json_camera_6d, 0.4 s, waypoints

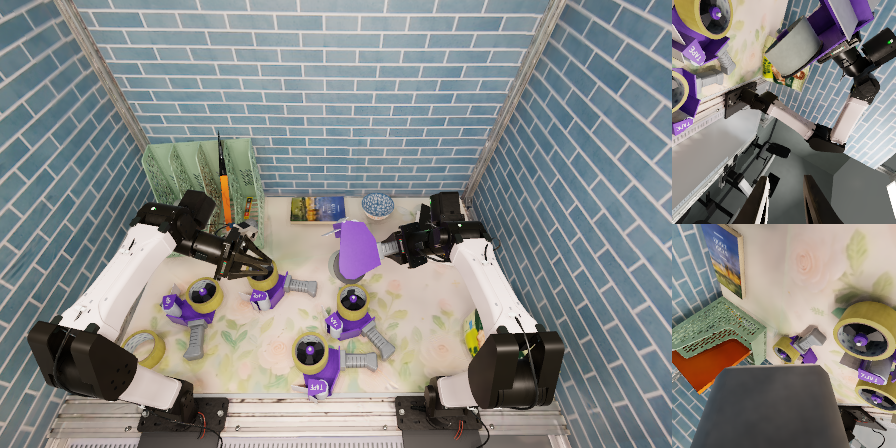R 132 62 794, -62 16 76, 22 97 -2, 32. L -152 89 656, 92 34 19, 39 -80 -46, 26. Camera 880, 1 -64 -77
{"right": {"position": [0.132, 0.062, 0.794], "rotation": [0.749, -0.159, 0.644, 0.222, 0.975, -0.018], "gripper": 0.032}, "left": {"position": [-0.152, 0.089, 0.656], "rotation": [0.006, -0.496, 0.868, 0.388, -0.799, -0.459], "gripper": 0.026}}

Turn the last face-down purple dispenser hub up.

{"right": {"position": [0.097, 0.038, 0.723], "rotation": [0.552, -0.512, 0.658, 0.263, 0.856, 0.445], "gripper": 0.000}, "left": {"position": [-0.149, 0.094, 0.652], "rotation": [0.029, -0.503, 0.864, 0.387, -0.791, -0.473], "gripper": 0.026}}
